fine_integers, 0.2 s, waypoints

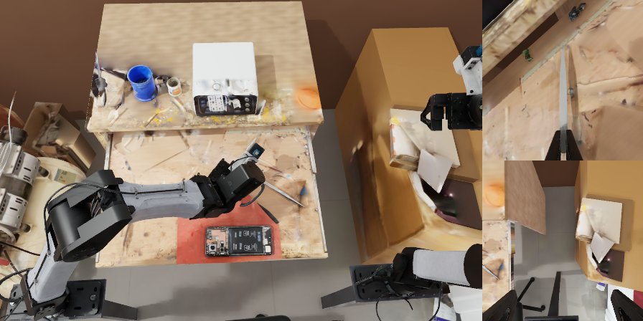R 277 -448 298, 44 -1 -90, -2 -100 0, 95. L 309 -31 31, 74 -22 -63, -53 -77 -36, 7. Camera -88 9 885, 44 -5 -90, -6 -100 3
27746,-44811,29822,30570,-328,7100,9460,30919,-3063,3133,-25665,10357,-13038,714

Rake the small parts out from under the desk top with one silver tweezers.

27743,-44806,29827,30571,-325,7102,9460,31600,-3321,3175,-25371,9765,-13494,0
